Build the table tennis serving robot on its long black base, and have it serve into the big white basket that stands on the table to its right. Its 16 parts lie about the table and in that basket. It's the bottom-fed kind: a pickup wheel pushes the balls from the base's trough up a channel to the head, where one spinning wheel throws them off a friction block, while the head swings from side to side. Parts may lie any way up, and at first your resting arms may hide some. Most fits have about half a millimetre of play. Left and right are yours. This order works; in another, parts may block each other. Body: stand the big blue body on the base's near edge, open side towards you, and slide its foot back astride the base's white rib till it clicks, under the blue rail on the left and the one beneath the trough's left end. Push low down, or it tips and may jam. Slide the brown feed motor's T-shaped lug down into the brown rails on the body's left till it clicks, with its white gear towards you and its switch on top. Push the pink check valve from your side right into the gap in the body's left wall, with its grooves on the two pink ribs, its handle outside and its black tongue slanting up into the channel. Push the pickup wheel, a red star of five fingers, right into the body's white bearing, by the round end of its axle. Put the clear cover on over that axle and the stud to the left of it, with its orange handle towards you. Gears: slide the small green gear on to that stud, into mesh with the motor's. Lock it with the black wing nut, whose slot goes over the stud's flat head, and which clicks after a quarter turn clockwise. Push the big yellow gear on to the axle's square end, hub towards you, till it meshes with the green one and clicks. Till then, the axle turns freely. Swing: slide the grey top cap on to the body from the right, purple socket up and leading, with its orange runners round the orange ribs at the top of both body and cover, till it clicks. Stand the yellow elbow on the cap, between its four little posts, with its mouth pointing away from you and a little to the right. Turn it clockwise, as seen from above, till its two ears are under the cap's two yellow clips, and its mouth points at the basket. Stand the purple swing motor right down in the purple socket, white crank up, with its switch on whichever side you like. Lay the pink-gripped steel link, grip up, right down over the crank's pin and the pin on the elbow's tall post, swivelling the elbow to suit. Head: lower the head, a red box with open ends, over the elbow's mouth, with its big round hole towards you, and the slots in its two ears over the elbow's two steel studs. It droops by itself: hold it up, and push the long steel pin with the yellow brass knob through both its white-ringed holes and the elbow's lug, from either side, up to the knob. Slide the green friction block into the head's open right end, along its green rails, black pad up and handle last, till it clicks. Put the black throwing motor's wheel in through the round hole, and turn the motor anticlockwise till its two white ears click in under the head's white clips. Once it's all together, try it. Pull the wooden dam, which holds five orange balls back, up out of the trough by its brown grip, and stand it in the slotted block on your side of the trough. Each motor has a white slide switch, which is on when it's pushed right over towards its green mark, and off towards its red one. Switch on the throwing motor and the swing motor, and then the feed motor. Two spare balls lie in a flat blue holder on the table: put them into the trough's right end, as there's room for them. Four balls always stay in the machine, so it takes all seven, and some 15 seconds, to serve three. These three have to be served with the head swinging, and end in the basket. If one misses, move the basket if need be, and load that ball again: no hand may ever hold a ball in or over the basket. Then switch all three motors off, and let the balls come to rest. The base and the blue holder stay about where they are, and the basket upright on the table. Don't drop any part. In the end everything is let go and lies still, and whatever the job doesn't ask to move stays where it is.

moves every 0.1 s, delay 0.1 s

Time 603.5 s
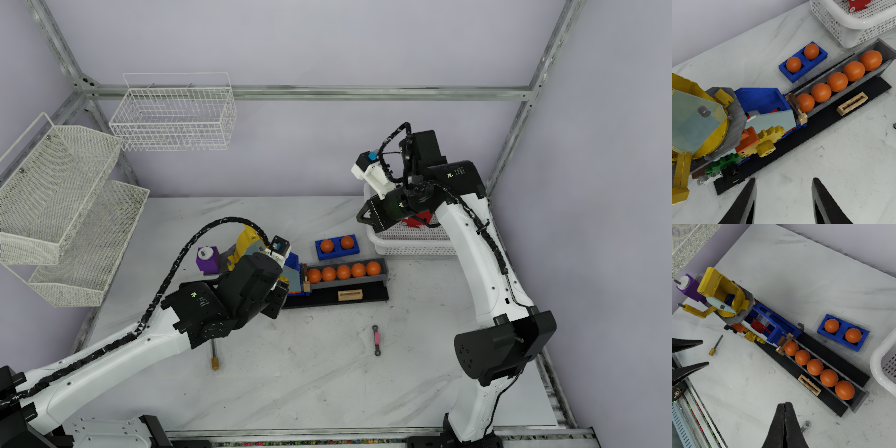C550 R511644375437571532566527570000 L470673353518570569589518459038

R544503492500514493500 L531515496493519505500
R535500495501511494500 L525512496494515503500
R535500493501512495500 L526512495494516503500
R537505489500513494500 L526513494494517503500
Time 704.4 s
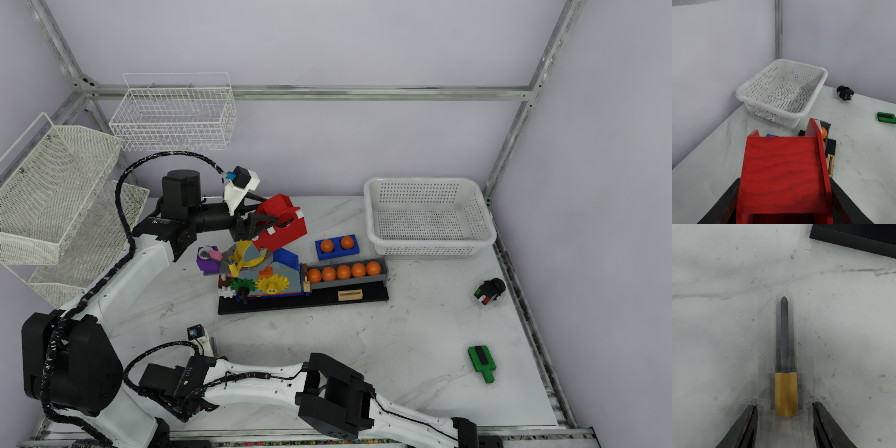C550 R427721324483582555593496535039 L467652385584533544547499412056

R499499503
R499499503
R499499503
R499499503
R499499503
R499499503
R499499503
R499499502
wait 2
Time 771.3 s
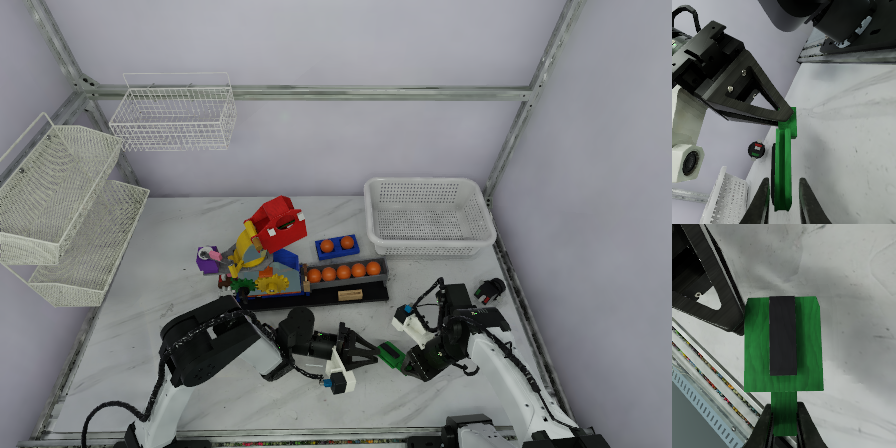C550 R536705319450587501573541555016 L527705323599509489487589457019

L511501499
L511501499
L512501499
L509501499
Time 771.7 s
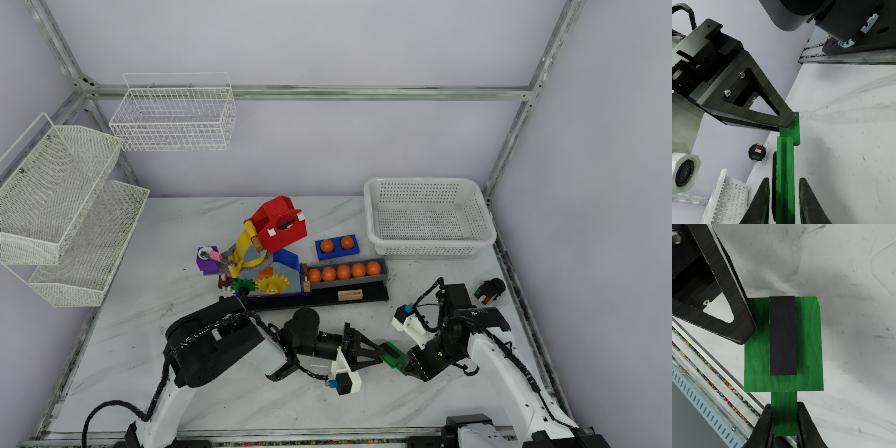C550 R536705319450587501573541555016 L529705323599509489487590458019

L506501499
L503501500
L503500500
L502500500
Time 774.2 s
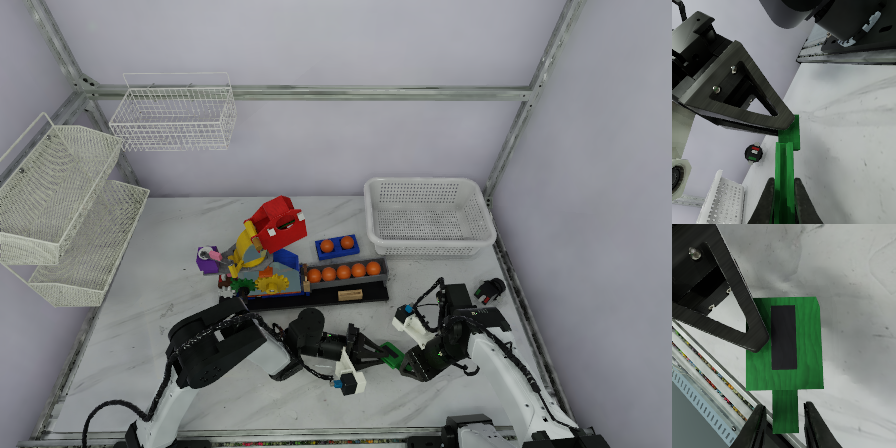C550 R536705319451587501573541555027 L531706322599511488485589456012

L500497500
L500497500
L500497500
L500497500
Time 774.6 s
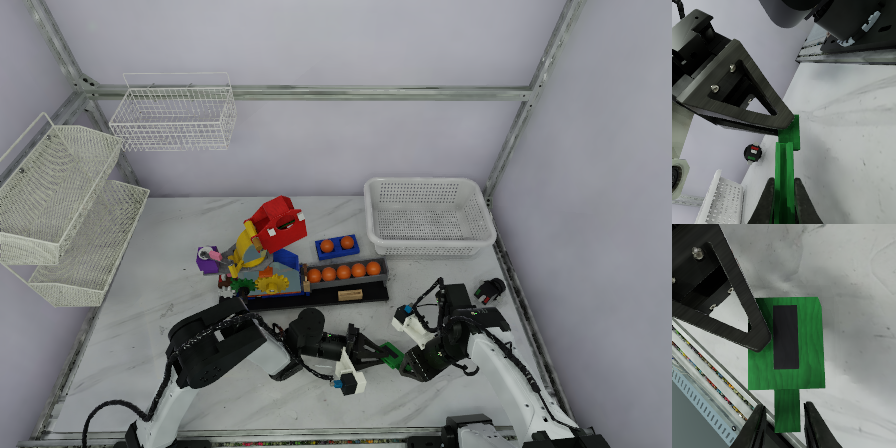C550 R536705318451587501573541555027 L531706322599511488485589456012

L500497500
L500497500
L500497500
L500497500
L500497500
L500497500
L500497500
L500498500
hold
R504495500
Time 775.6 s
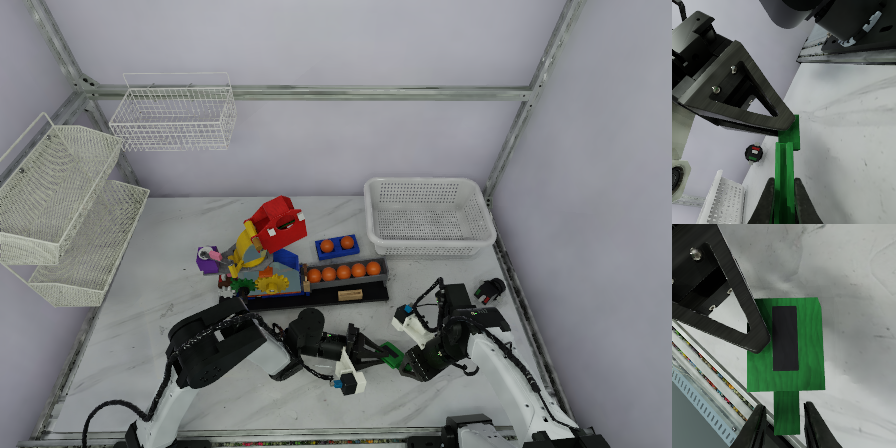C550 R536705319451587501573541555027 L531706323599511488485589457012

R507489501501499500500
R512481500
R514474500
R515470496
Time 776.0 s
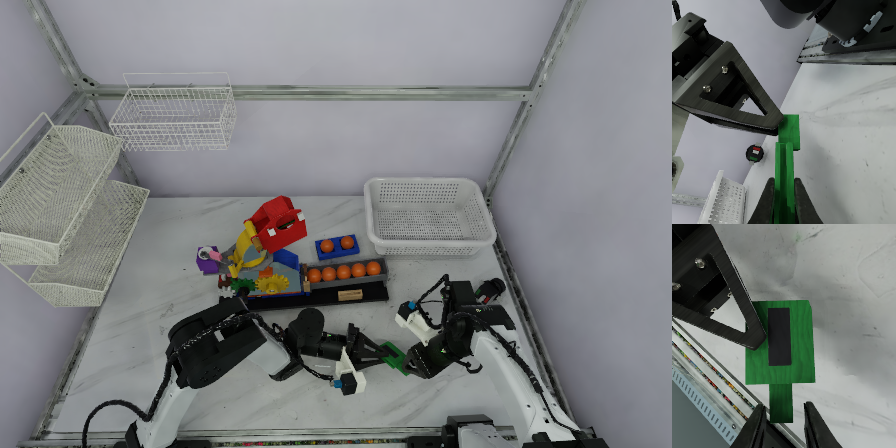C550 R538701320451587504574540555027 L531706323599510489486589457012

R514469492497497500500
R509479490496497500500
R504489489495496501500
R501498489495497501500
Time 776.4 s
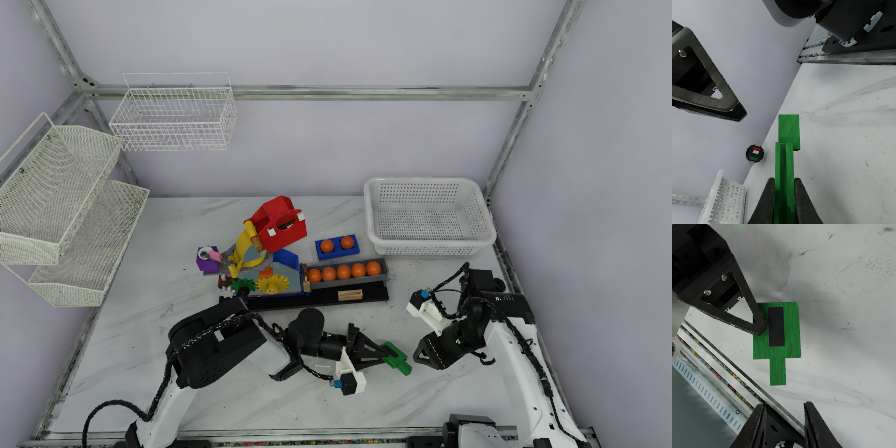C550 R542693321451587506574538555027 L531706323599510489486589457012

R501500492496498501500
R501499495
R501499496
R500499496
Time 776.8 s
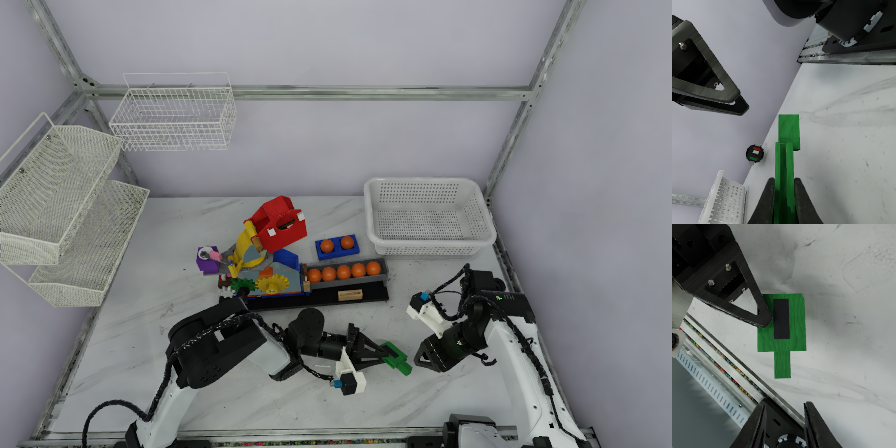C550 R542693320451587503573540555027 L531706323599510489486589457012

R500499497
R500499497
R500499497
R500499497
R500499497
R500499497
R501499498
hold
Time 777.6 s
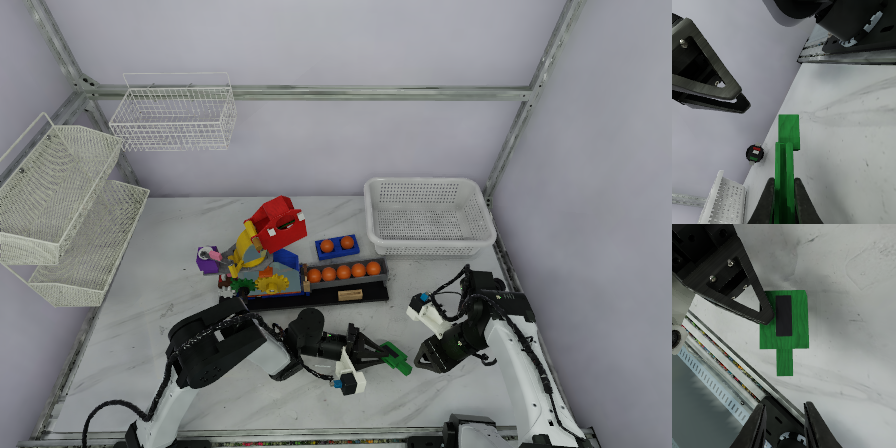C550 R542693319450587501573541555027 L531706323599510489486589457012

hold
hold
hold
R498500509501504501500 L491496489500499500490
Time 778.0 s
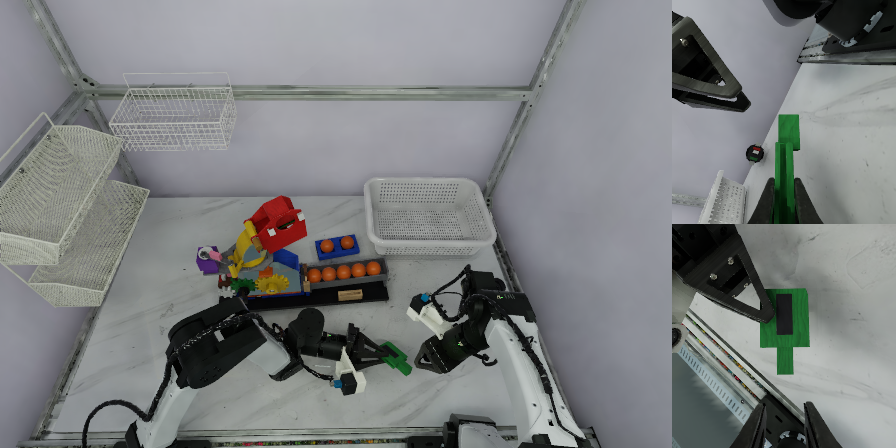C550 R542693319450587501573541555027 L531706323599510489486589457012

R495501517502509502500 L481492478501497500490
R493502525504514503500 L473487469501496499490
R495502522504513503500 L482482478503497497490
R493502524503514504500 L481479485504494496490
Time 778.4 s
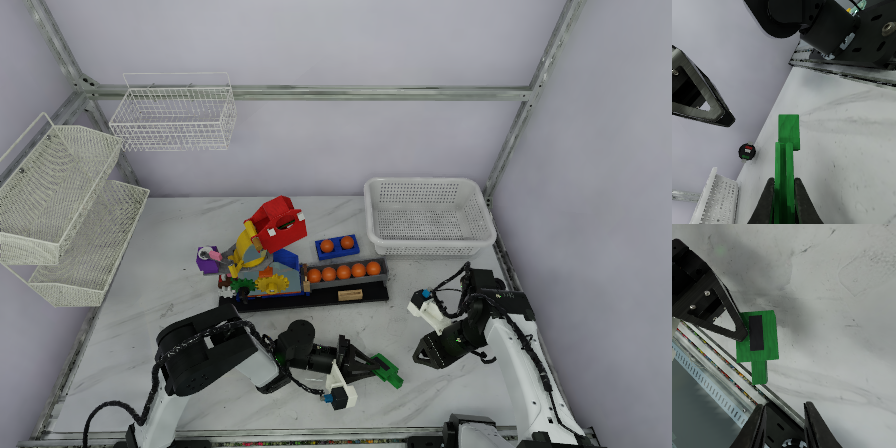C550 R541692323449586507576541550027 L524705313599513489484588456012

R492503525503516505500 L476482488504492496490
R490504527503517507500 L467484483503490497490
R488503531502519509500 L473478501506486496490
R487501534503521511500 L479473523507482496490
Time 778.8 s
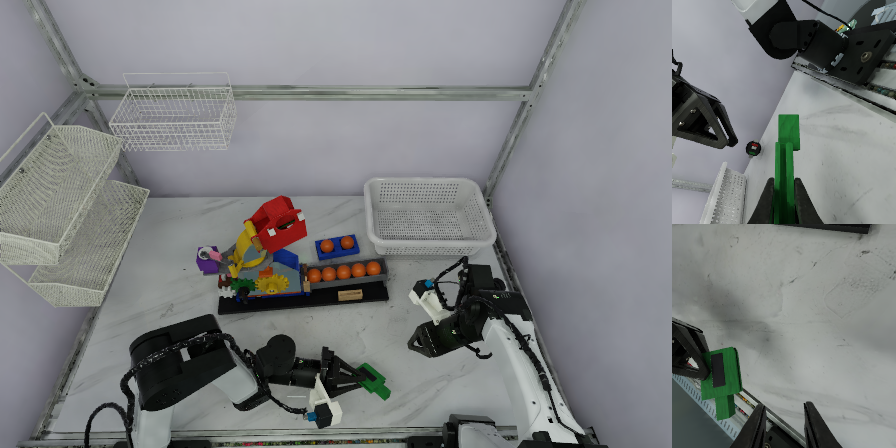C550 R540692330446583517580544540027 L515702307599512497487589457012

R488500530503518510500 L487475533507482496490
R488499529502517510500 L488481540507482498490
R488497529502517511500 L489490543505481501490
R487496529503516512500 L489492545504481502490
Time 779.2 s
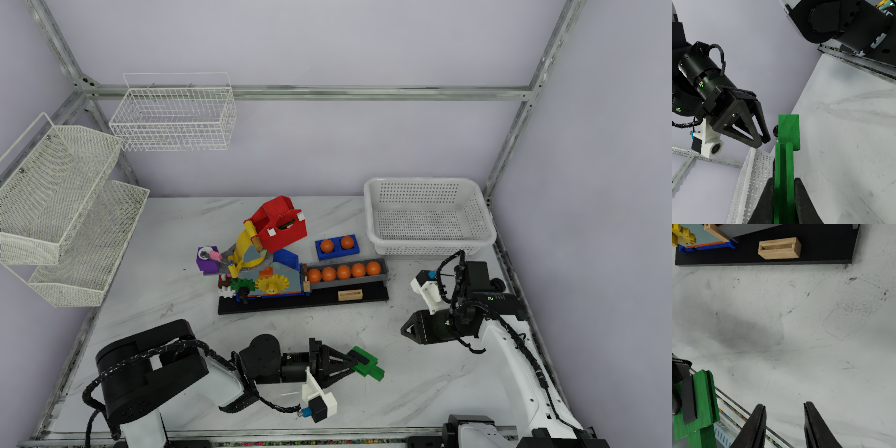C550 R537691337443577527581551527027 L512693317599506514500593462012

R486495528503516513500 L488488547505481502490
R485493528503516514500 L487483548506481501490
R485491529503515514500 L486481548506481501490
R485488528503514515500 L484481547506481501490
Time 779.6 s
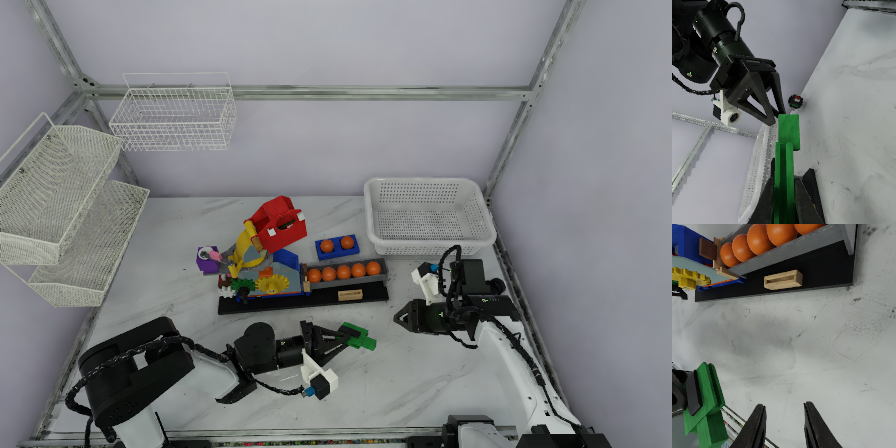C550 R534690343439572534579559517027 L508689329595506530505594466012

R485487527502514516500 L482481546506481502490
R484487526502513517500 L481481545506481502490
R484486524502512517500 L479479544506481502490
R483484524502511518500 L477478543505481502490
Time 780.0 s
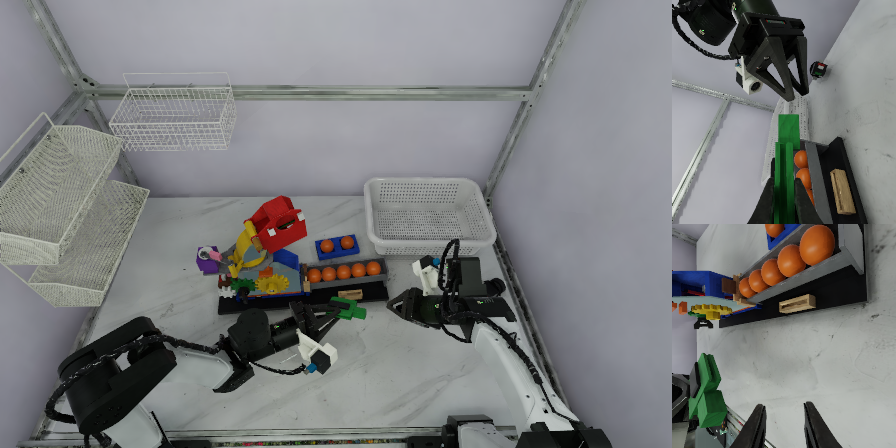C550 R530687349434562542570571506027 L502683343587504548511596473012

R484482523502511518500 L475478542505481502490
R483480522502510519500 L472477541505481502490
R483479520501509519500 L470478540505481502490
R483478519501508519500 L469477538505481503490
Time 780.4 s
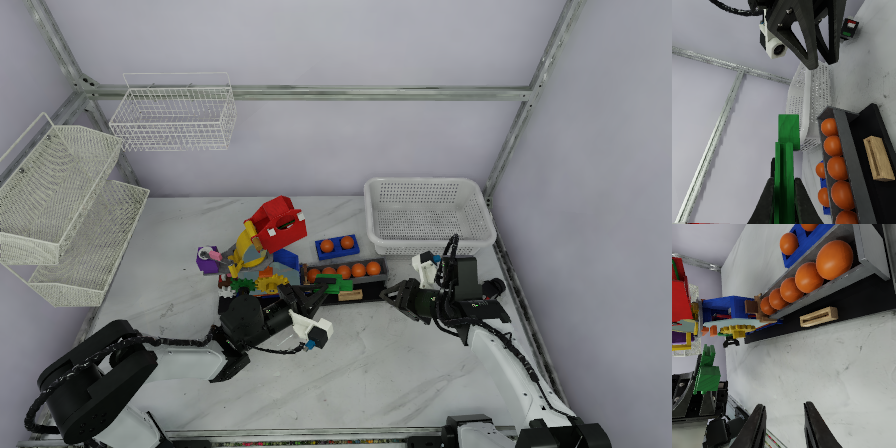C550 R526684353430554546560580498027 L496677353579502562514597478012

R481474517500508522500 L479483528504486502490
R479471516500507524500 L488488517503491502490
R477467514499506527500 L495494510502495502490
R476464513498505527500 L497496507501497502490
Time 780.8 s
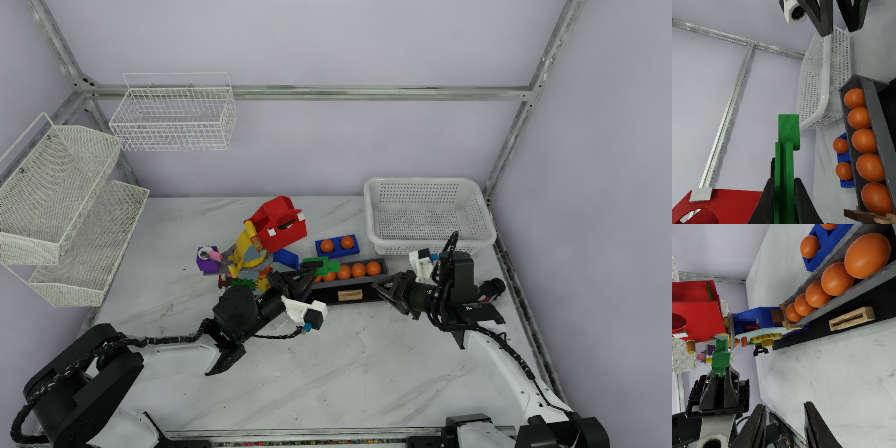C550 R520678356423540549540591489027 L490674360570502571515597483012

R482470510500504521500 L497494506502498501490
R482475511501503516500 L498492506
R483481511502502513500 L498491506503498500490
R482485511503501511500 L498491506503498500490
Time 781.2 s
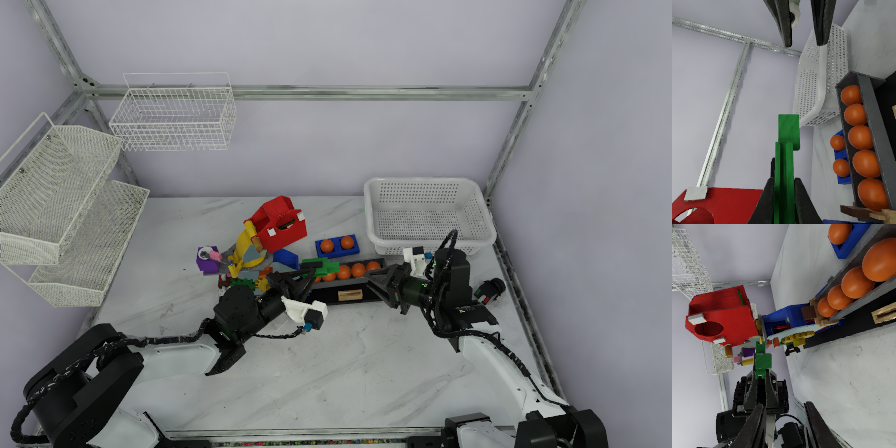C550 R514673358418530549524596483027 L489674360570503571514597482012

R485486510504502509500 L498491506502498500490
R488486509505502508500 L498491505502498500490
R490486508505503507500 L498491505
R491488509505503506500 L498490505503498499490
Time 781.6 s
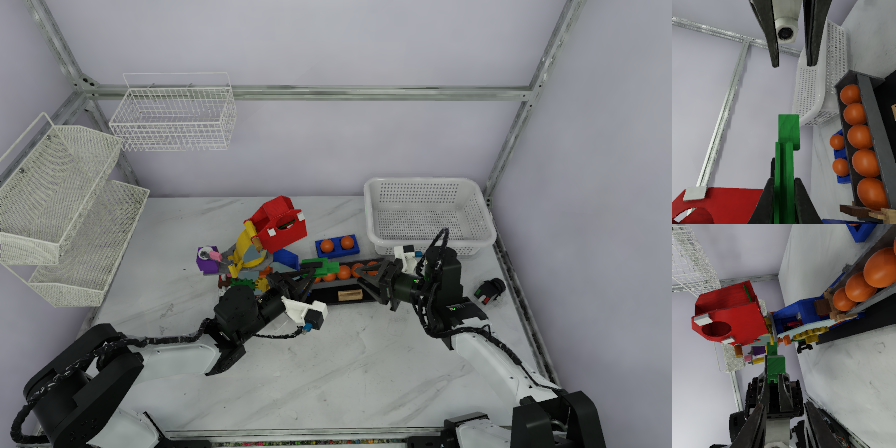C550 R510672360415525547518596481027 L489675361570503571514597482012

R491489509505503505500 L498490505503499499490
R491489510505504505500 L498490505503499499490
R494489509506504504500 L498490505503499499490
R497488508507504503500 L498490505503499499490
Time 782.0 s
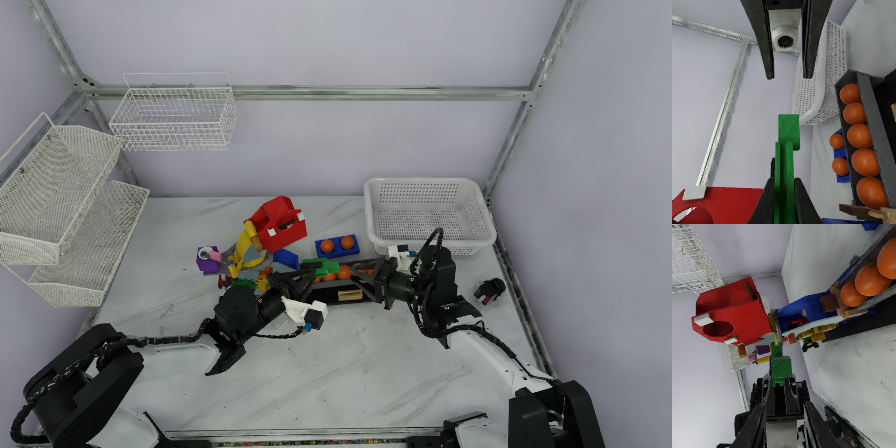C550 R507672360414524546515597479027 L489675361570503571514597482012

R500488508507505503500 L498489505503499499490
R500489508507504502500 L499490504503499499490
R500490507507504502500 L500491503
R500491507507504502500 L500493502
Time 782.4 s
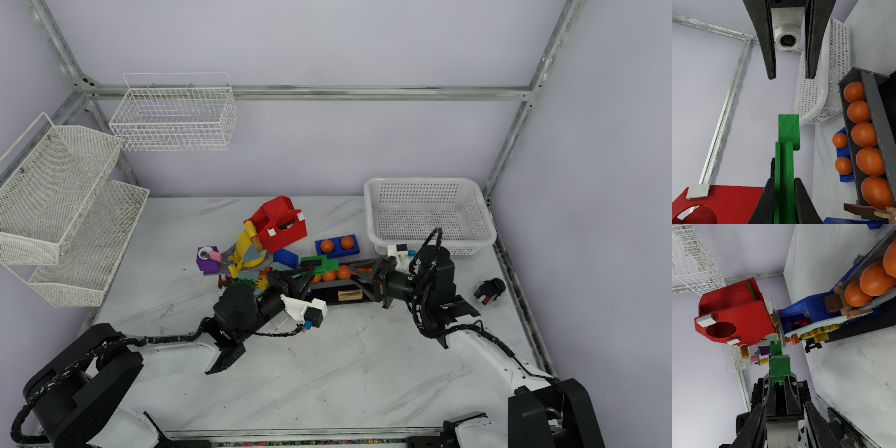C550 R507671360414523546514597479027 L489674362569502572514597483012

R500491507507504502500 L500493502
R500491506507504502500 L500493502
R500492506506504502500 L500494501
R500492506506504502500 L500494501
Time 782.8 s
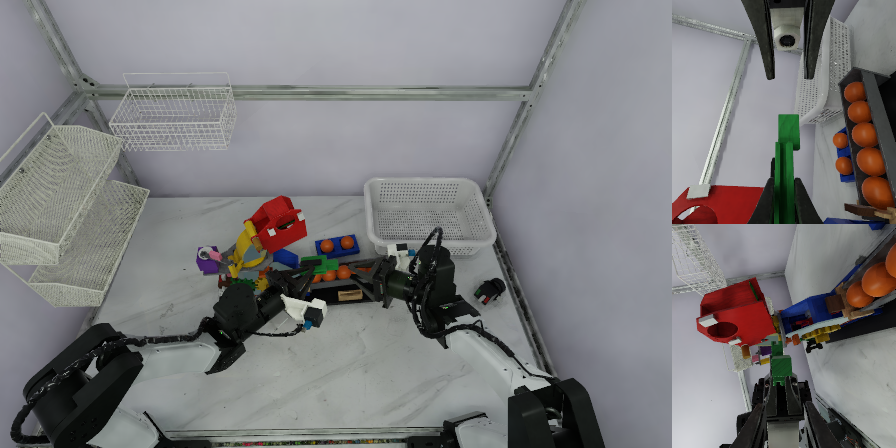C550 R507671361414522547514597480027 L489674362569502572514597483012

R500492506506504502500 L500494501
R500492506506504501500 L500494502
R500492506506504501500 L500494502
R500492505506503501500 L500494501
R500492505506503501500 L500494501
R500492505506503501500 L500494501
R500493505506503501500 L500494501
R500492505506503501500 L500494502
R500492505506503501500 L500494501
R500492505506503501500 L500495501
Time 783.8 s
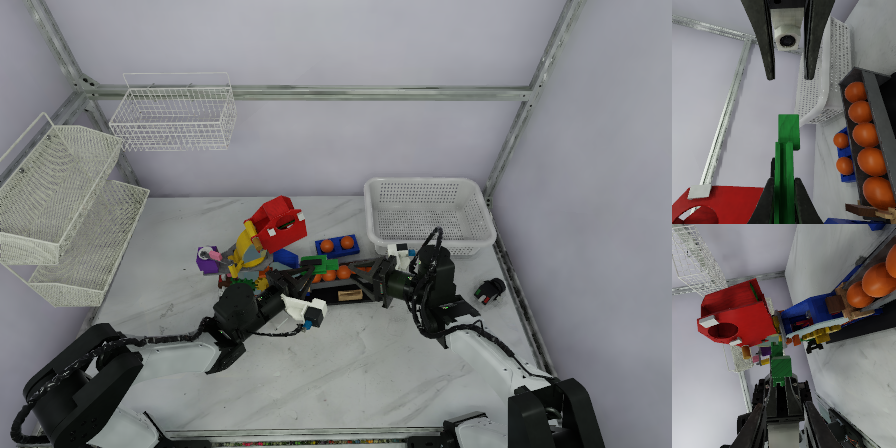C550 R507671361415522547514597479027 L489674362569502572514598483012

R500492505506503501500 L500496501
R500492505506503501500 L500496501
R500492505506503501500 L500496501
R500493504505503502500 L500496501
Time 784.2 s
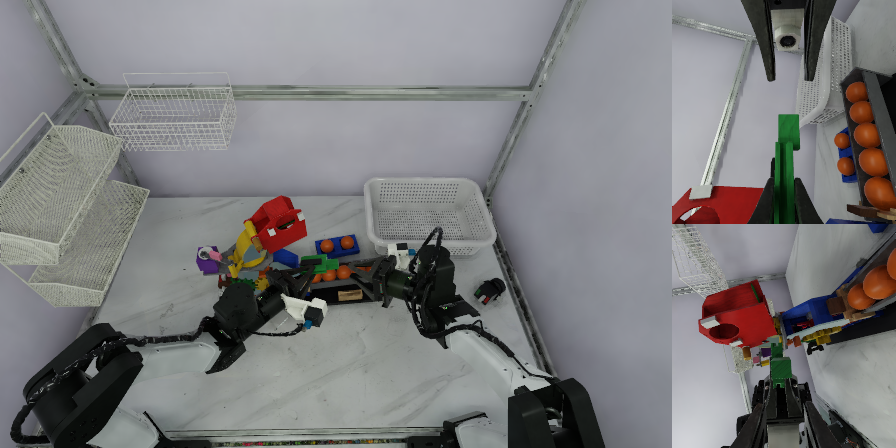C550 R507670361415521548514597481027 L489673362569502572514598484012

R501495503504502501500 L500496501
R501496502503501501500 L499496501
R501496501 L499498501
R500496501
